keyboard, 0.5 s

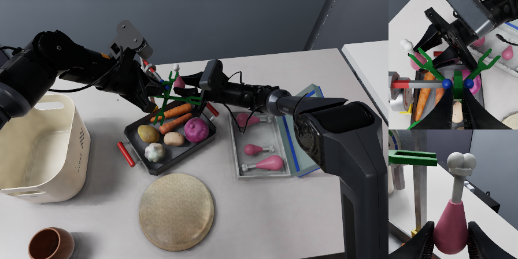R -35 519 469, -92 16 34, 33 -9 94, 31. L -81 412 366, 60 70 38, 55 -3 -83, 8. Camera 639, 0 85 53, 100 0 0

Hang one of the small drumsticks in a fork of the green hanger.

R> a3 s5 x10 L> x8
